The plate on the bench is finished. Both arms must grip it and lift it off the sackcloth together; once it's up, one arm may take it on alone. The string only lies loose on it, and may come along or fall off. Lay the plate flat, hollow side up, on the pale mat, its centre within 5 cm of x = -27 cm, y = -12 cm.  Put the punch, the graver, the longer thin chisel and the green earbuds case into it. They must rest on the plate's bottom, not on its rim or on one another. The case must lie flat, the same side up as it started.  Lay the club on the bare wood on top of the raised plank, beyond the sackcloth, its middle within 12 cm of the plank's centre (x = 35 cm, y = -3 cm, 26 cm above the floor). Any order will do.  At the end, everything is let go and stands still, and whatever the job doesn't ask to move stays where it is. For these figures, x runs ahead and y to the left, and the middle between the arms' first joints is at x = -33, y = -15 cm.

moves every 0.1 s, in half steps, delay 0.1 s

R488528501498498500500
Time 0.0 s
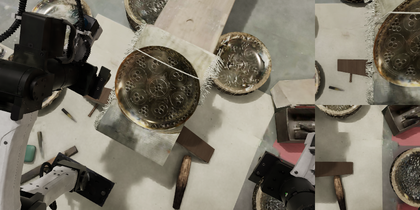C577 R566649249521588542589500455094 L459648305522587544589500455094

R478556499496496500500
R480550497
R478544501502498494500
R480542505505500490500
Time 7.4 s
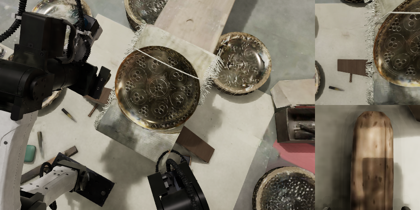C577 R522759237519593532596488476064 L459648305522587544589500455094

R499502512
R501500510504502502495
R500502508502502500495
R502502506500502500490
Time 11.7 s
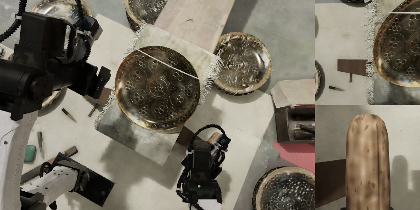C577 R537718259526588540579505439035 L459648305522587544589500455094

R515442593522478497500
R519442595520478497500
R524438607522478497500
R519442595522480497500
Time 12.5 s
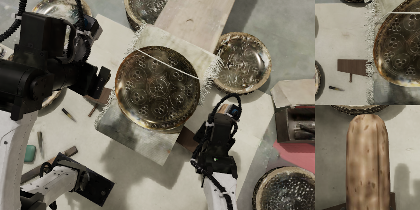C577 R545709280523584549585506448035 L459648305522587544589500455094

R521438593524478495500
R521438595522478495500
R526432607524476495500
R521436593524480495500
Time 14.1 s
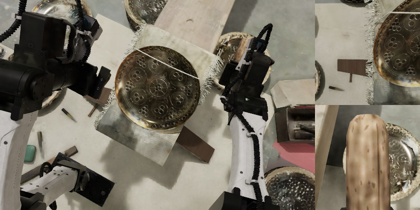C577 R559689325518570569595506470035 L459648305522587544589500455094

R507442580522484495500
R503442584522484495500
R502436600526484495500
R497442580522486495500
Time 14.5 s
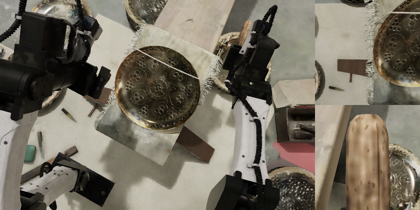C577 R561685336517566573596505473035 L459648305522587544589500455094

R482444579522488499500
R471444582524490501500
R470444580524492503500
R450444579525498509500
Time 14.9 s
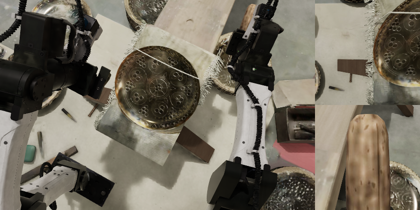C577 R562682347516561577597506475035 L459648305522587544589500455094

R438444578525504517500
R446446567523504515500
R442446563525510519500
R443450559523514525500
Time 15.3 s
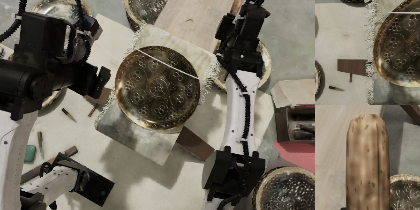C577 R554679357513557581596514474035 L459648305522587544589500455094

R455478553519514523500
R464508544513510519500
R480530535509504512500
R492532539508502508500
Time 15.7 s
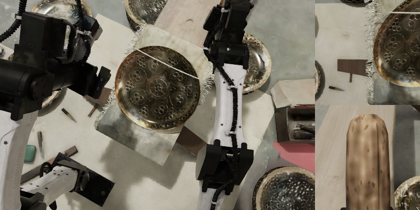C577 R547680362513556582592524469035 L459648305522587544589500455094

R492532541508500504500
R488540543506498504500
R488528535506496502500
R486524529506494500500
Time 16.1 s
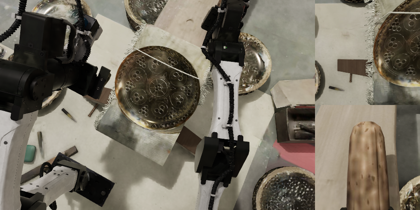C577 R547687366513557581590526467035 L459648305522587544589500455094

R483518523506494500500
R481518523506494500500
R483518523506494500500
R481518523506494500500
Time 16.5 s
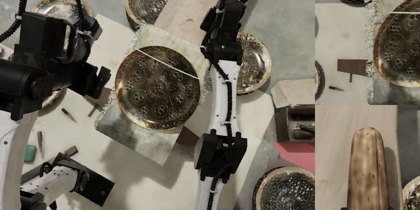C577 R547690367513558580590526466035 L459648305522587544589500455094

R481518523506494500500
R481520521506494500500
R481520521506494500500
R481518521506494500500
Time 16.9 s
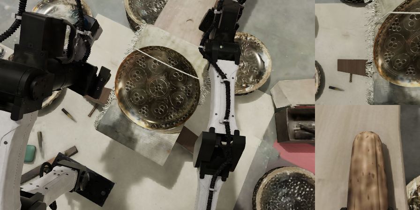C577 R546693368513559580590526466035 L459648305522587544589500455094

R483516521506494500500
R483514519506494500500
R483514519506494500500
R483516517506494500500
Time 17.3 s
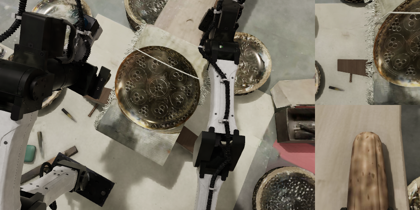C577 R546693368513558580590526466035 L459648305522587544589500455094

R483516517506494500500
R483516517506494500500
R485516515504494500500
R487514511
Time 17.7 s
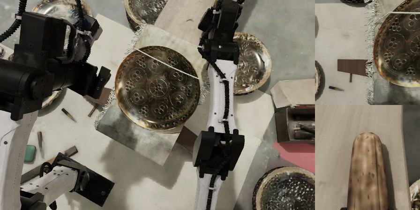C577 R545693369513557581591527467035 L459648305522587544589500455094

R490514507
R492514500
R492514498
R494514496
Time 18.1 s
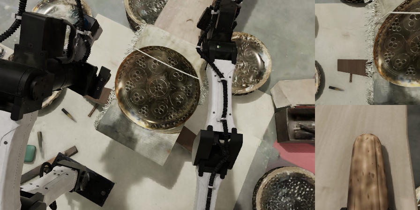C577 R545693371513555583591527468035 L459648305522587544589500455094

R494514496
R494514496
R494514496
R494514496
R496514494
R496514494
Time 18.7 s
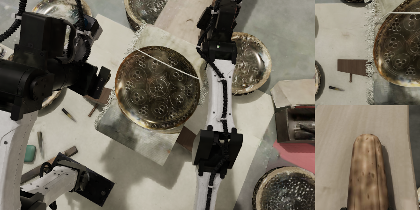C577 R545693371512554583591527469035 L459648305522587544589500455094

R496512494
R496512494
R496512494496498502523
R496512494496498502523
R500506496498500500515
R514512491494506500500
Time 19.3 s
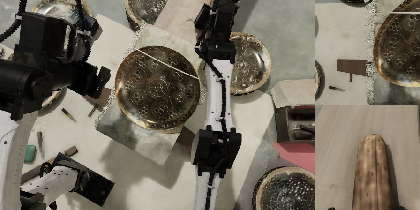C577 R542693372509554584592528472057 L459648305522587544589500455094

R514512491494506500500
R514512491494506500500
R513484479494506500500
R514458467494504500500
R512430457496504500500 L500510504498502496500
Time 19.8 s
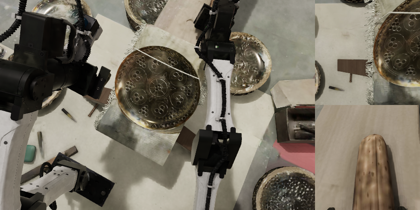C577 R542693372509554584592528472057 L459648305522587544589500455094

R511404449 L502520506498506492500
R508402461 L504520506498506492500
R509384455502496498500 L506520508497510488489
R511360451506488498500 L511516509499512484489
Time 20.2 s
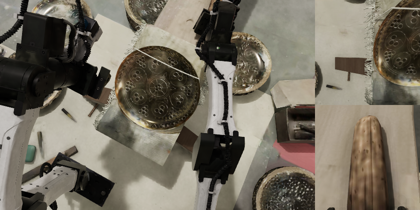C577 R541694365508562578592526470057 L459651305523588541589498455092

R514360459510490497500 L510512507501512486493
R519362477518494495500 L510506505501510490500
R521346481524492493500 L512504505501512490500
R520346491528494492495 L510502503502510492490
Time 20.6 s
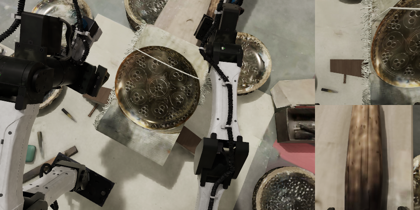C577 R541694359503569572593525472057 L459653306528587540588493453083

R518342497532496492495 L508504504502508492490
R520344505536498492500 L508504502502506494494
R521348509536500492500 L506502502502506494500
R521348513536502492500 L506500502502504496500
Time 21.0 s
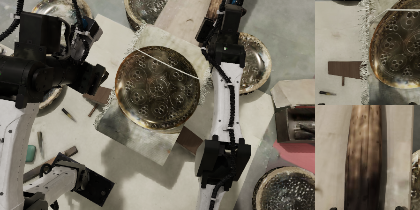C577 R540693356500572570593525474053 L459654307530587539587492452073

R523346515538502492500 L506498500502504496500
R521350515536502492500 L504498500
R515352485530496496500 L504508502500506494500
R508370458520490499500 L502516504498506492500
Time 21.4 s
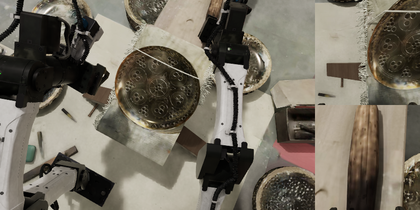C577 R542685356502568574594525475053 L460654307532586539586490450073

R500408430504484504500 L502524506497508488500
R497458442496484504500 L504516506497508490500
R490504436484484507494 L506516508499508490489
R484538423474484509494 L508516508499510488489
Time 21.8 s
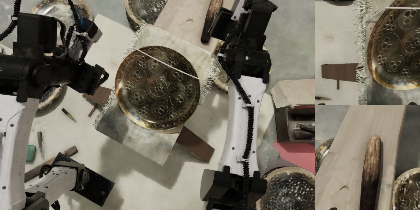C577 R545663348498559581595526483052 L459657307537585537584485448071

R481544405471482514500 L509526510497510488494
R483526421479486511500 L506520508497508490500
R485508419483488511493 L509520510497508488489
R481508415485486513493 L509524510495508488489
